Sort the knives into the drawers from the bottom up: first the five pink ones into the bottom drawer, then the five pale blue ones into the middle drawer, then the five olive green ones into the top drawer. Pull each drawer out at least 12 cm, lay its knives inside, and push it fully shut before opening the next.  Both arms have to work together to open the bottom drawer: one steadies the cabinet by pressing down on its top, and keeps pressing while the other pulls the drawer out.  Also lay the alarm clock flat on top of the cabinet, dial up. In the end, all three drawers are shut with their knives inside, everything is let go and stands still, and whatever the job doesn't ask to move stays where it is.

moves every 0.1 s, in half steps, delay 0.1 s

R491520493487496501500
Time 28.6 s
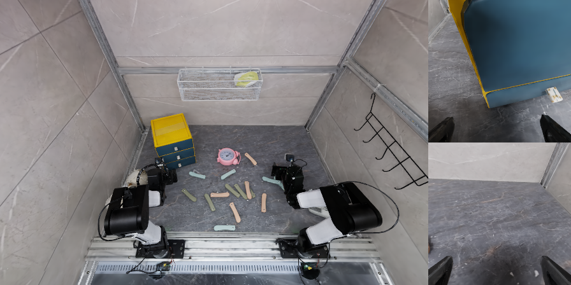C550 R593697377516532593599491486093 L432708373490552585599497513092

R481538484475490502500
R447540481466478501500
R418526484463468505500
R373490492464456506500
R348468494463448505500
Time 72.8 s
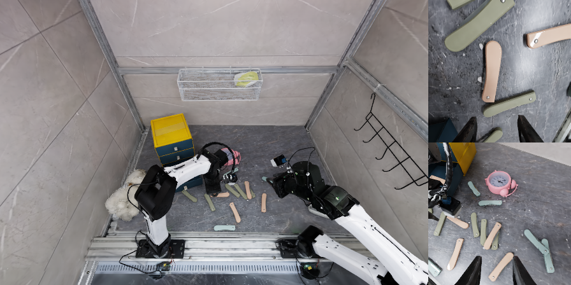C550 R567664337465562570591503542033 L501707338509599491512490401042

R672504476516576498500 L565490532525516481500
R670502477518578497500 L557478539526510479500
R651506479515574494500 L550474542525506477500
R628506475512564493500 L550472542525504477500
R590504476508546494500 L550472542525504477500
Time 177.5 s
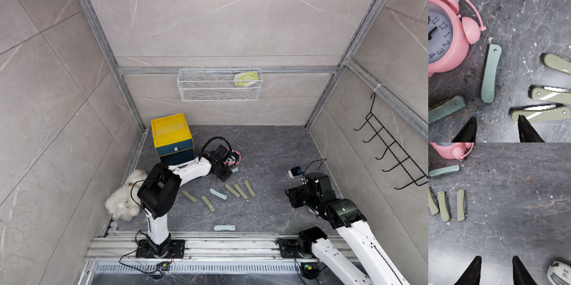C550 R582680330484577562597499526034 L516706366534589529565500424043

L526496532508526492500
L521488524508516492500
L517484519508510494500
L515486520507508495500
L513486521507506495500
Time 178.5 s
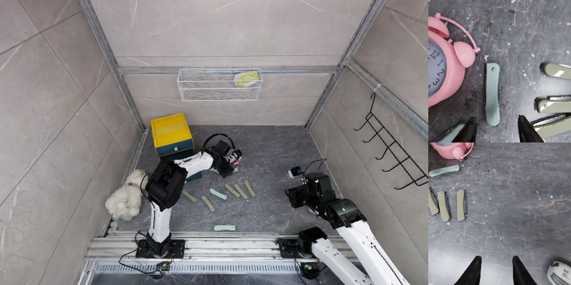C550 R582680330484577562597499526034 L520707371541588525553499415043

L504498505
L503496503
hold
hold
hold
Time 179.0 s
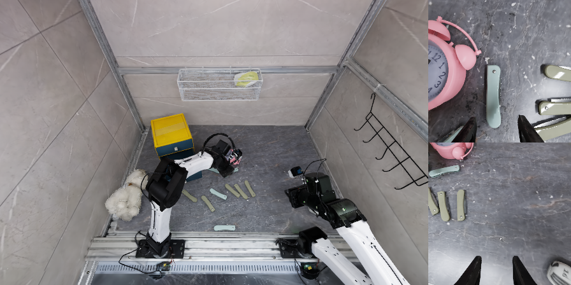C550 R582680330484577562597499526034 L520706371542587526553500415043

L505506511504498498500
L511512521507500495500
L514536524506500498500
L513558521
L510562513501500502500
L508556508499500503500
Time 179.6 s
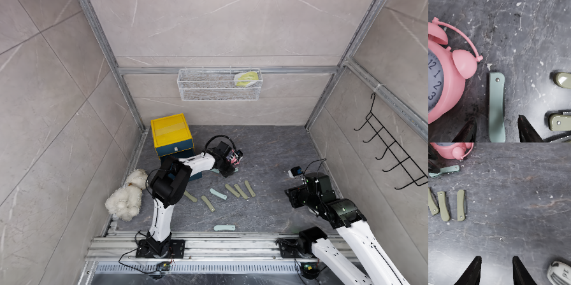C550 R582680330484577562597499526034 L522712375543586527553500415043

L503540501
L501530497499500503500
L500516496
L499512492
L497512493
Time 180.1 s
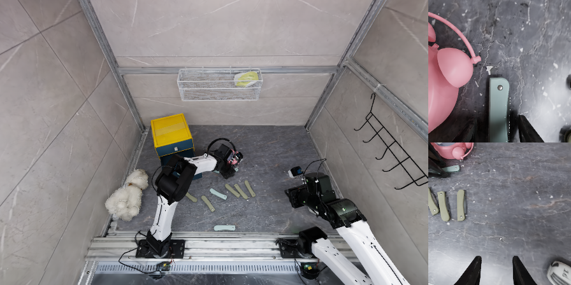C550 R582680330484577562597499526034 L523718376542587527553500415043

L496512491
L496512491
L496512491
L494512492
L494512492
L493512494
L494508496
L497504497
L497504497
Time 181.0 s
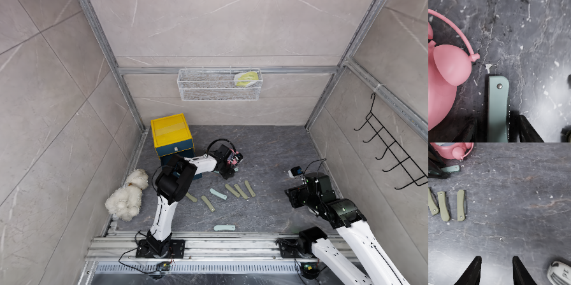C550 R582680330484577562597499526034 L523719376542587527553500415043

L497504497
L497504497
L497504497
L497504497
L497504497
L497504497
L497504497
L497504497
L498504496498500501468
L498504496498500501468
L498504494496500502483
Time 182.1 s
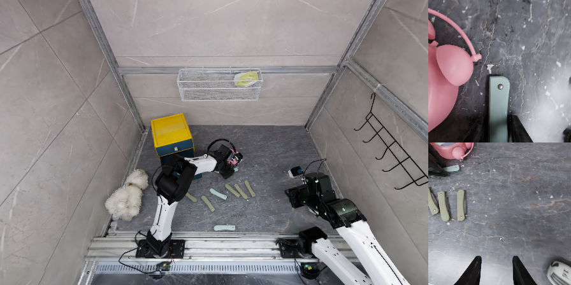C550 R582680330484577562597499526034 L523719376542587528554501416025

L498504494496500502489
L498504494496500502489
L498504494496500502489
L498504494
L498504494
L492478486493500503490
L487452479490500506490
L484426476489502509490
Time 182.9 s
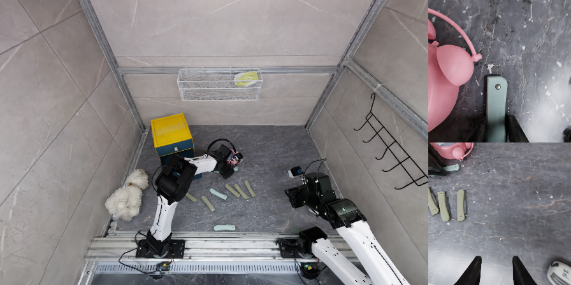C550 R582680330484577562597499526034 L522718375541588526554500416022

L484406476490502508490
L474370474499506507490
L468334474508510503490
L456300473519516499490
L447286472524518496490
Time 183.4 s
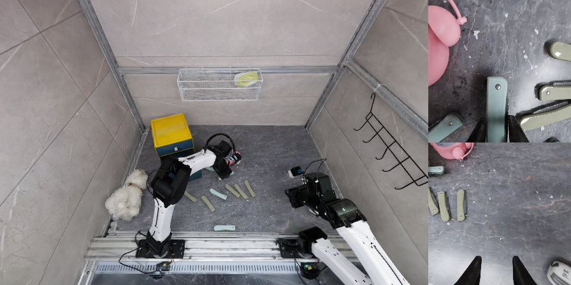C550 R582680330484577562597499526034 L515705365531594513551495414022

L434298467528524495490
L421316466530526494490
L405344464534532493490
L400360461538538487490
L380404476541542483490
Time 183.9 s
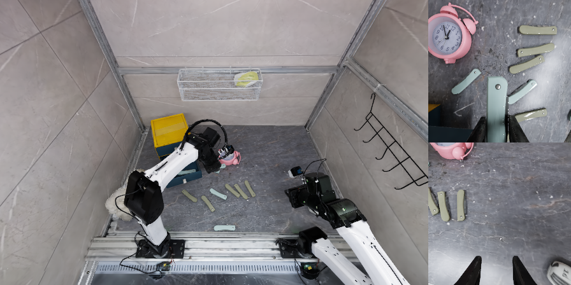C550 R582680330484577562597499526034 L500678358533593519540505409022

L362444490543544482490
L353494537538534487490
L356522577535526490490
L396536604534520493490
L427544617534516493490
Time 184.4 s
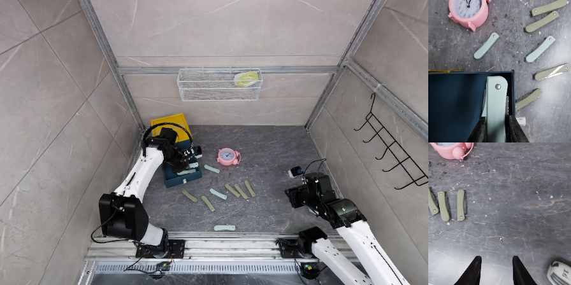C550 R582680330484577562597499526034 L463679361538589525533511406022

L471552581529516492490
L496556547525514492490
L507536521520510492490
L508516520518506492490
L509490531521504493490
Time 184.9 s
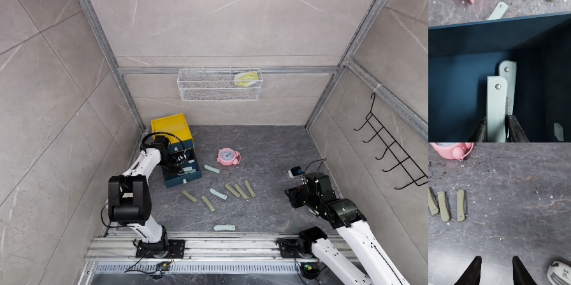C550 R582680330484577562597499526034 L459695364541589521528509405022

L504482531520504496490
L503482527518504497490
L502482525518502497490
L502482525516502498490
L501482523516502498490
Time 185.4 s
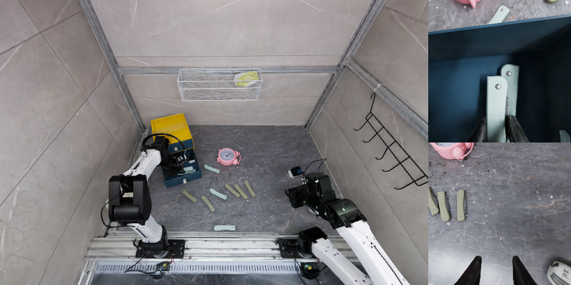C550 R582680330484577562597499526034 L460696366542588523528511405022

L500482522514502498490
L501482517512502497490
L500484511508500499490
L500486506506500498490
L503486503
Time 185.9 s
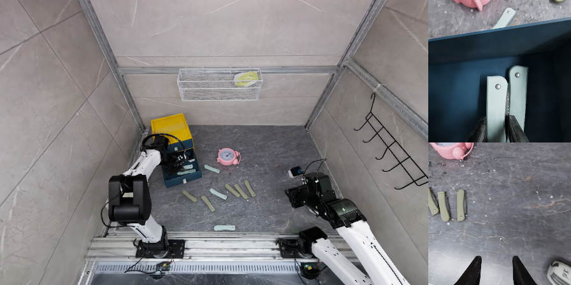C550 R582680330484577562597499526034 L460696368542587527527516405022

L503488501
L503488501
L501490502
L501494502
hold
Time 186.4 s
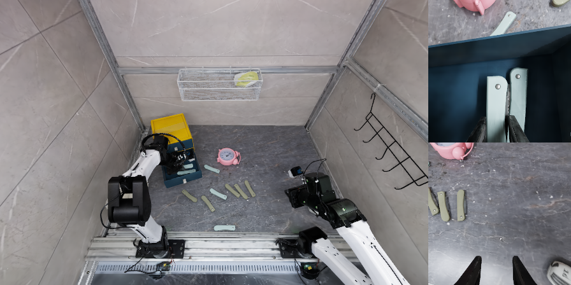C550 R582680330484577562597499526034 L460694368543586528527517405022

hold
L501498502500500500514
L499496503500500500512
L500476485491500499509
L500454468483500501500
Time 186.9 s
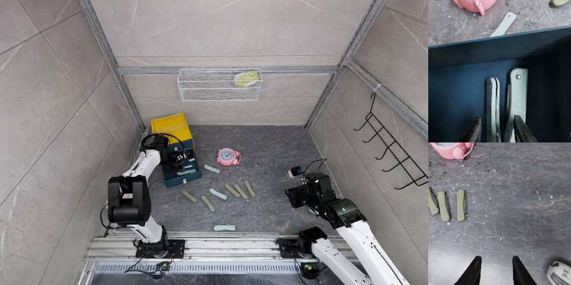C550 R582680330484577562597499526034 L460693368544586528527517405033

L491432456476490505500
L480422447470482512500
L495414435466480523500
L513412426463482531500
L561432438465502536500
